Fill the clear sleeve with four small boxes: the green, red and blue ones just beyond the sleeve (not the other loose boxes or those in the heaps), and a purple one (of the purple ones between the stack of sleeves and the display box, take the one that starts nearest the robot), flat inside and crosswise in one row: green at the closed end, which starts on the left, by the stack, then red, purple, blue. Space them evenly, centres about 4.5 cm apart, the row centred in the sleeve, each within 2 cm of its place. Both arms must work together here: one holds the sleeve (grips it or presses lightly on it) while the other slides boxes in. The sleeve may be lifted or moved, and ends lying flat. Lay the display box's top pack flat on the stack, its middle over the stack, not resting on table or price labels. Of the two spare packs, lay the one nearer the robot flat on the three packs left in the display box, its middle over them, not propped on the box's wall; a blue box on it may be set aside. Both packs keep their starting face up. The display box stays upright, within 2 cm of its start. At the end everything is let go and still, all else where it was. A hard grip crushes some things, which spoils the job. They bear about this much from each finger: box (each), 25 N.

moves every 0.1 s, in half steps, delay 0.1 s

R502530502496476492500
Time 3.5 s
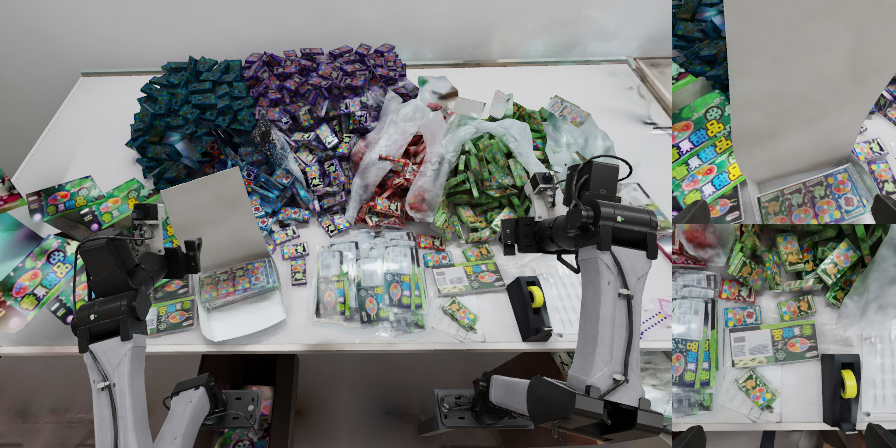C556 R591655345501589546600499500092 L414654347502554584600500498092

R502560504491452484500
R500588508487428475500
R499590512491412472500
R495588518495402472500
R493590520495396472500
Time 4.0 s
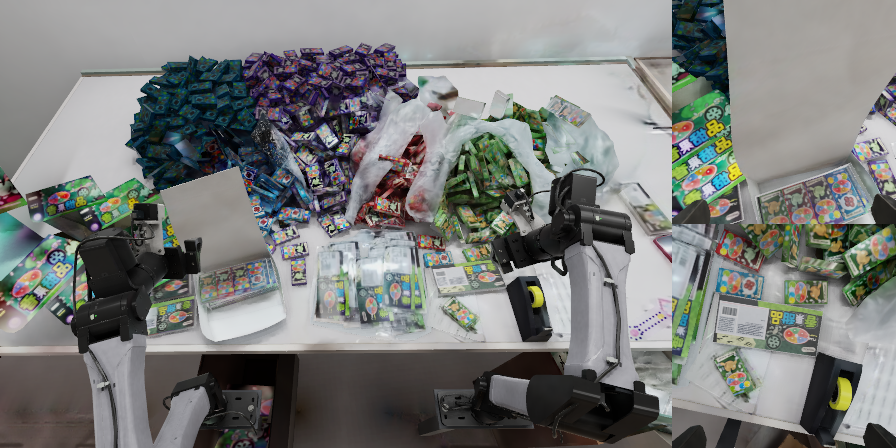C556 R591670345498594535594490531092 L414654347502554584600500498092

R493592522495394472500
R495598524491394472500
R495600524491394472500
R497600522490394469500
R497602518490394467500
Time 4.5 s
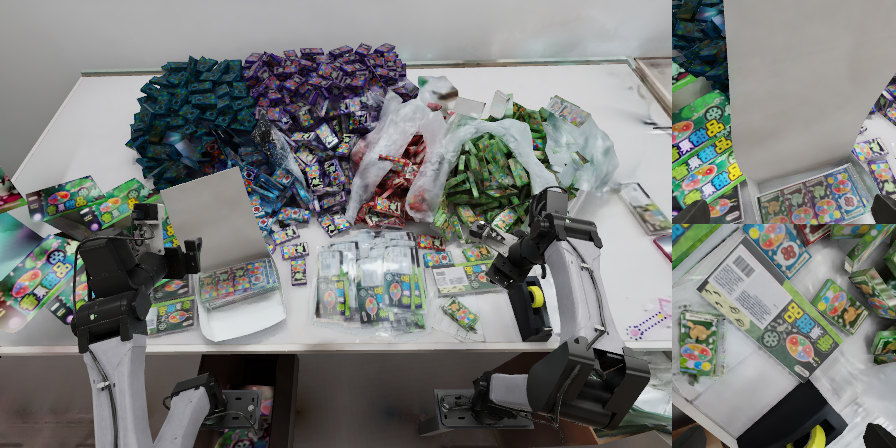C556 R591692348495597524552482583092 L414654347502554584600500498092

R499604516490394465500
R501604524491410472500
R500602532493428476500
R498590542497452484500
R496580542499470490500
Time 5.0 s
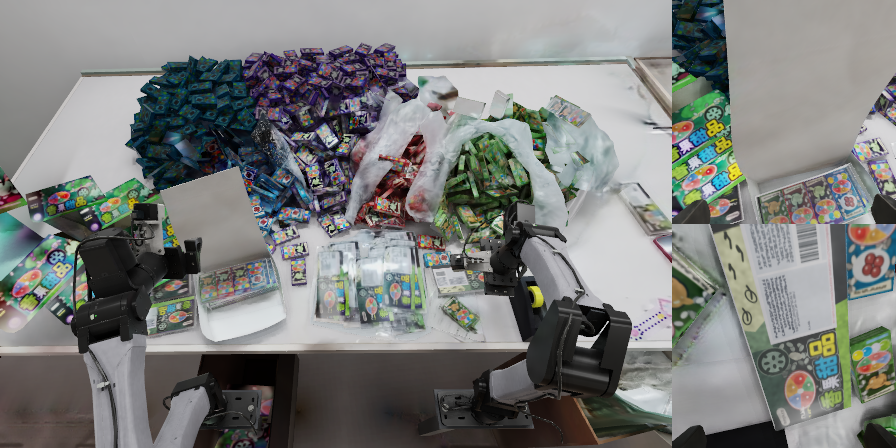C556 R591713353500599516503484599092 L414654347502554584600500498092

R496548530500484494500
R497526514500490496500
R496510500498492498500
R494510492496494500500
R493512486494494500500
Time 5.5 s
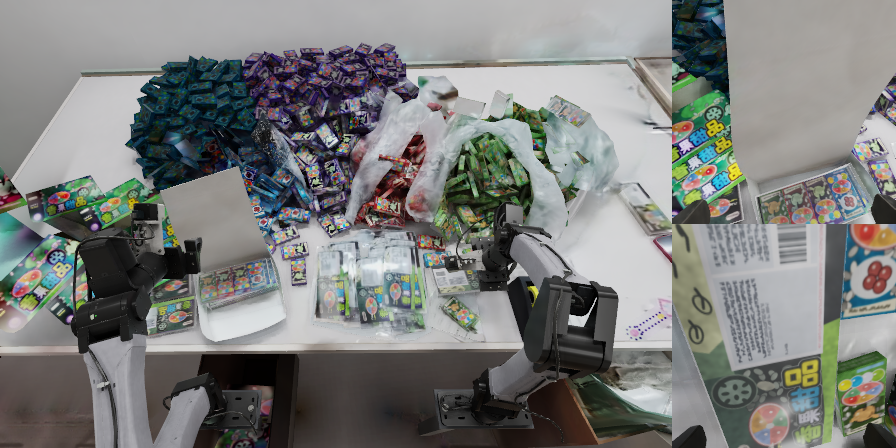C556 R592717358502598519498481598092 L414654347502554584600500498092

R493512484492496500500
R493510486492496500500
R495506490494498500500
R496506492
R498504492
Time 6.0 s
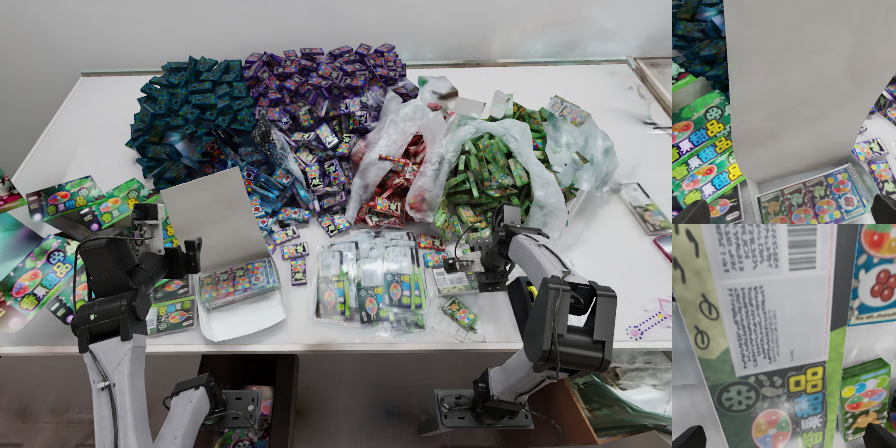C556 R591718357502598519496481598092 L414654347502554584600500498092

R498504492
R498502492
R498502494
R498500496
R500500498
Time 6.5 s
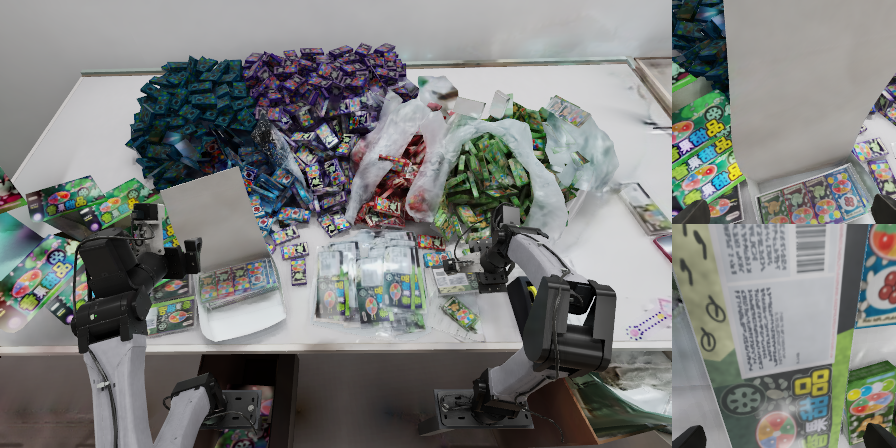C556 R591719357502599517496483598092 L414654347502554584600500498092

hold
hold
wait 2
R502508502498500502500
R502518504496500502500
R504526506494500504500
